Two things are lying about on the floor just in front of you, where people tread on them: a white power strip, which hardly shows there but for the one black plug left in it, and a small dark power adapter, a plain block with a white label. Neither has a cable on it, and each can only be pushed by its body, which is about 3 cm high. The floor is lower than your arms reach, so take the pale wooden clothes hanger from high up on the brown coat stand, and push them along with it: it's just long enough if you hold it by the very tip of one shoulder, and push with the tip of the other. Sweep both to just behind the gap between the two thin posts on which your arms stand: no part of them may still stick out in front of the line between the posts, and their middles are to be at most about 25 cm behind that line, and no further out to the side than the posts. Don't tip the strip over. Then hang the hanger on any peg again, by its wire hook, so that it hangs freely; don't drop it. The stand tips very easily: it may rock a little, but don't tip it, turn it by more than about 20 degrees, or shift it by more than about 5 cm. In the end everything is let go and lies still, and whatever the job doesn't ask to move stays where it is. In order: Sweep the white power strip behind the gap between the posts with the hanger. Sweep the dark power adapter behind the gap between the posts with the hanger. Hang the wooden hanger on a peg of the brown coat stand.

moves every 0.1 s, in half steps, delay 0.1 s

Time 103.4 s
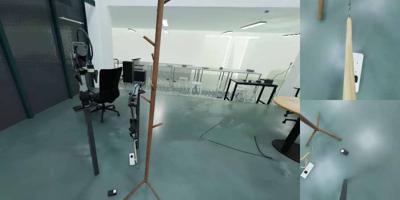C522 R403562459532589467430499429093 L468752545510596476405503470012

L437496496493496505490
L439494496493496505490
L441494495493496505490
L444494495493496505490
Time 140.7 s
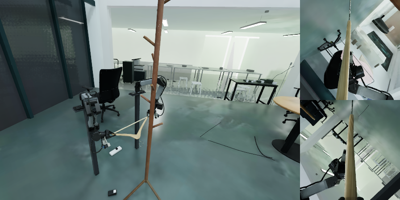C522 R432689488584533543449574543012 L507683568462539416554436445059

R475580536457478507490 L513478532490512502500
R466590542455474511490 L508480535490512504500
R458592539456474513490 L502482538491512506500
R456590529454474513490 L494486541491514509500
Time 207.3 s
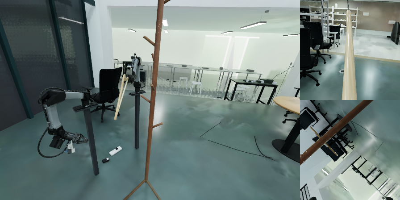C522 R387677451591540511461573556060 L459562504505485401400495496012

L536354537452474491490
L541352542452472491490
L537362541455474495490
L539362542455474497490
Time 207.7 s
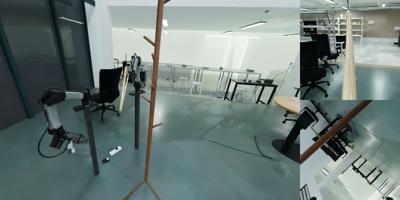C522 R387677451591540512461573556060 L460554505508478403400502491012

L534382537460478500490
L544394537464480500490
L551402539464482502490
L555406538466484503490
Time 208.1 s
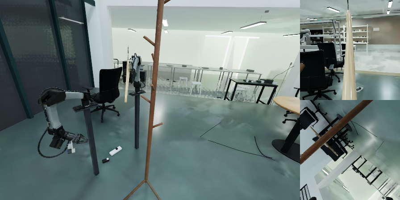C522 R387677451591540512461573556060 L462548507512473405401504487012

L555410538466484503490
L544414536468486503490
L532422533470490503490
L531426531470492503490
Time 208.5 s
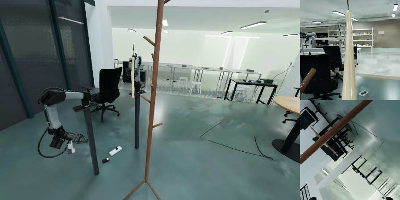C522 R387677451591540512461573556060 L467546508515470406402504483012

L534428533472492502490
L538430534472490502490
L536432533472490502490
L527436532472492504490
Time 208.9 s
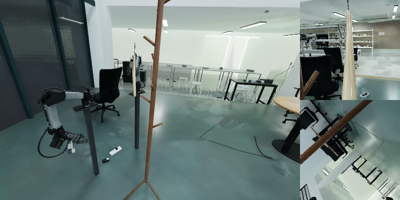C522 R387677451591540512461573556060 L470544508515469406402505483012

L523442529474492504490
L519442529474492504490
L521442529474492504490
L521442529474492504490
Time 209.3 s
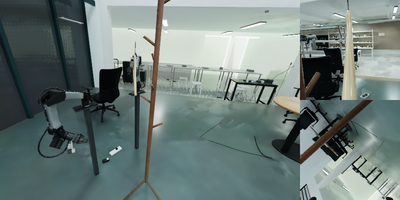C522 R387677451591540512461573556060 L470544508515469406402505483012

L521442529474490504490
L519444527474492504490
L516452524478492503490
L513464518484494503490
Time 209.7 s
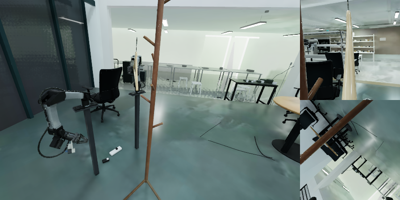C522 R387677451591540512461573556060 L471540510516464408402503481012

L510478511490496502490
L505488505
hold
L497502496
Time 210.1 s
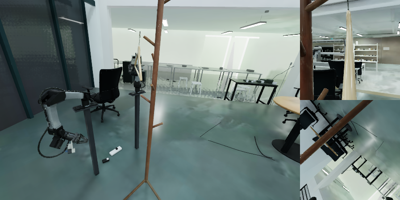C522 R387677451591540512461573556060 L473536512519458411402501479012

L497504496
L497504496
L497504496
L497504496
L497504496
L497504496
L497504496
L497504496
L497502496
L497502496
L497502496
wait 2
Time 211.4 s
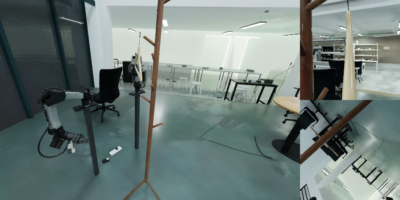C522 R387677451591540512461573556060 L473536512519459411402501479012

hold
hold
hold
hold
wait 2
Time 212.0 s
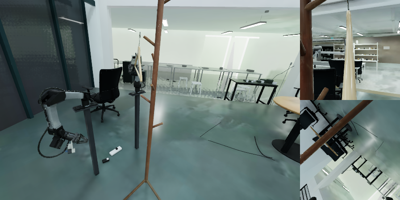C522 R387677451591540512461573556060 L473536512519459411402501479012

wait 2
L499500504
L499498508
L504496514
L509496519
L515494520
L525496520
L533504517
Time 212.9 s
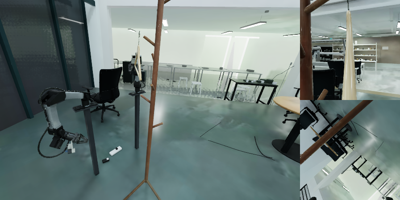C522 R387677451591540512461573556060 L474535513518458411402501480012

L535512515
L535518515
L535518515
L537524516
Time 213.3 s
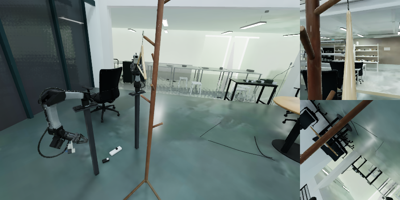C522 R387677451591540512461573556060 L479535514519458411402501478012

L539528518
L542534520
L542532522
L527520520494502503490
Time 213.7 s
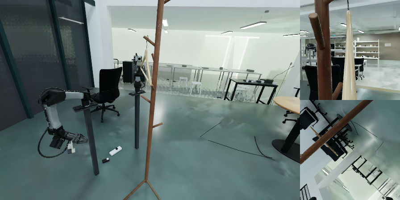C522 R387677451591540512461573556060 L486540515519461410402502478012

L523518517494502501490
L518520513
L522528511
L520528509
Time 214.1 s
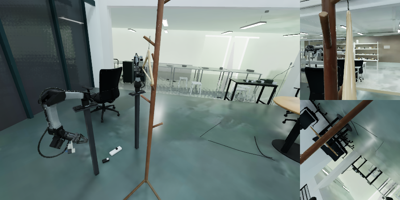C522 R387677451591540511461573556060 L489541516518459411402502479012

L515528506
L511526506
L513528508
L513528508
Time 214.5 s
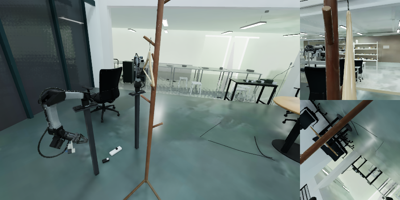C522 R387677451591540511461573556060 L491543516518459411402502480012

L513528508
L513526508
L511522508
L511520508
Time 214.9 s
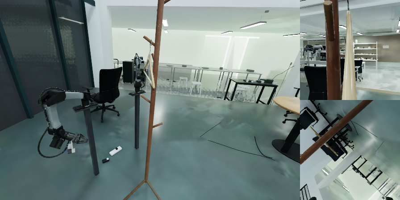C522 R387677451591540511461573556060 L491546516518459411402502480012

L509516509
L509514509
L509516509
L509516509
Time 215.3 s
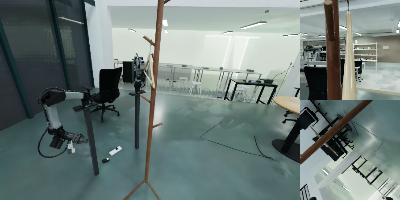C522 R387677451591540511461573556060 L491546516517458411402502480012

L509514505
L507508503
L504504501
L502504502
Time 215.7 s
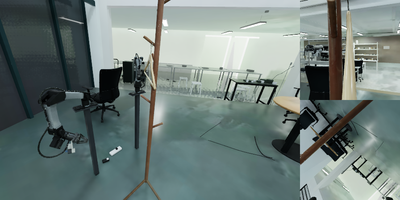C522 R387677451591540511461573556060 L492547517518458411402501480012

hold
hold
L502500500500498502529
L502502500500498502529
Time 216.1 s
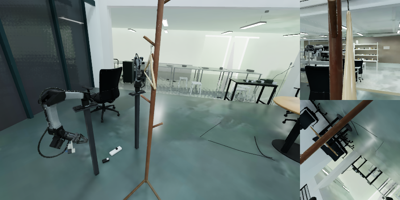C522 R387677451591540511461573556060 L492547517518458411402501480015

L500502498502500502522
L501510494
L501514492506500501500
L499512492506500501500
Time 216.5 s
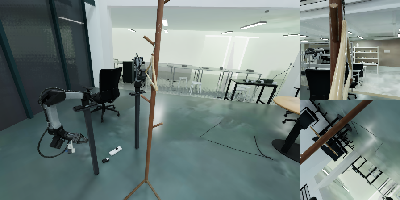C522 R387677451591540511461573556060 L492546518519456412402500479039

L499512494506500501500
L499512494506500501500
L499508496504500501540
L500504498502500500540
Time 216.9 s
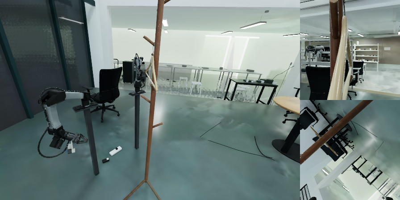C522 R387677451591540511461573556060 L493547517519458411402500479049

L500500500500500500535
L498498500500500500514
L498498500500500500508
hold
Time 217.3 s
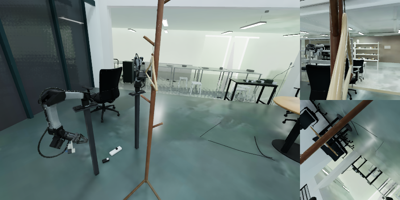C522 R387677451591540511461573556060 L493548517519459411402500479092

L500496502
L500496502
L499496506
L498496511
L495498529
L491500548
L488500567
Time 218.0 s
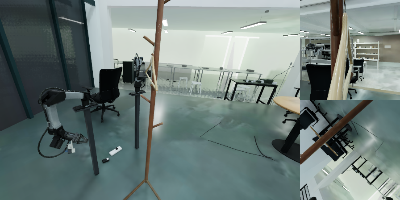C522 R387677451591540511461573556060 L492548519519459411402500479092

L486498567
L488500554
L493506544
L495514533
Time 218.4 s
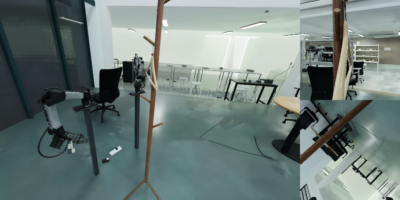C522 R387677451591540511461573556060 L490547529519457412402500479092

L496516529
L498510525
L499508522
L501508518
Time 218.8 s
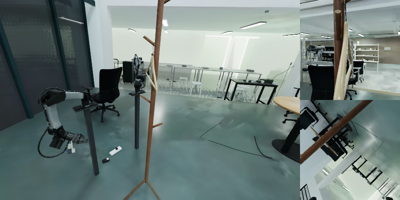C522 R387677451591540511461573556060 L489548534519458412402500479092

L503510516
L503512516
L501512518
L500510514
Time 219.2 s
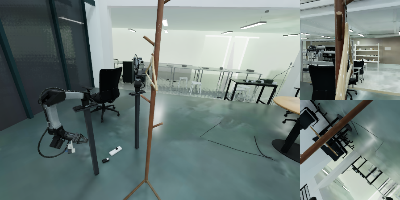C522 R387677451591540511461573556060 L489548537520458412402500478092

L501508508
L502510502
L502512502
L502510502
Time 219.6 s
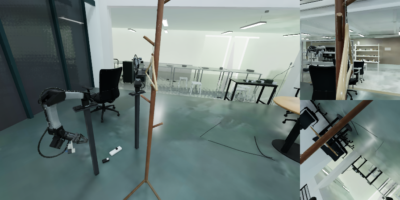C522 R387677451591540511461573556060 L489548538520458412402500478092

L502508502
hold
hold
hold
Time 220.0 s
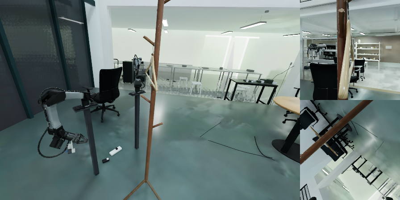C522 R387677451591540511461573556060 L489549538520459411403500478092

hold
hold
hold
hold
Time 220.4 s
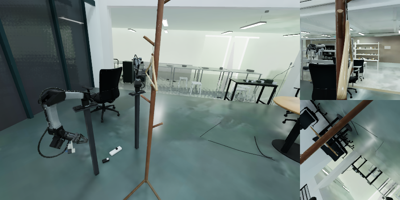C522 R387677451591540511461573556060 L489549538520459411402500479092

hold
hold
hold
hold
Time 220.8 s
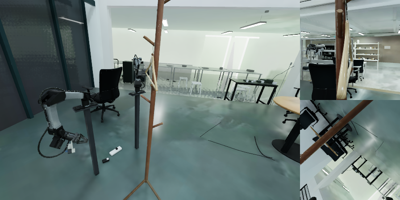C522 R387677451591540511461573556060 L489549538519459411402500479092

hold
hold
hold
hold
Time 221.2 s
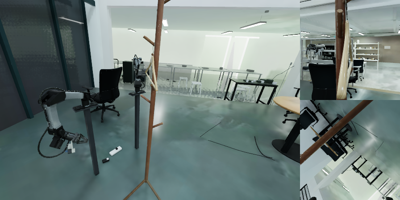C522 R387677451591540511461573556060 L489549538519459411402500479092

hold
hold
hold
hold
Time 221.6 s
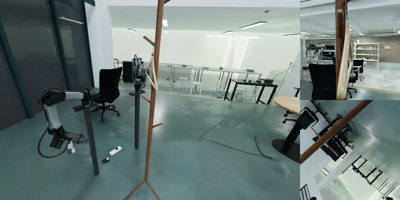C522 R387677451591540511461573556060 L489549538519459411402500479092

done
